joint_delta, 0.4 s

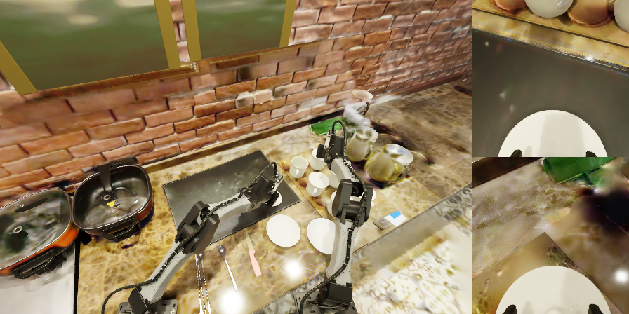R joints -15 138 117 -11 0 0, 650 -487 146, 82 -22 -53, -26 -97 0, 46. L joints -49 145 117 -11 -2 1, 441 -193 68, 53 -57 -63, -75 -66 -3, 41. Camera -109 25 900, 69 -4 -72, -4 -100 1

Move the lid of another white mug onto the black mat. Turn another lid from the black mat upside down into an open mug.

R500524528482501499499 L503526518486506497501
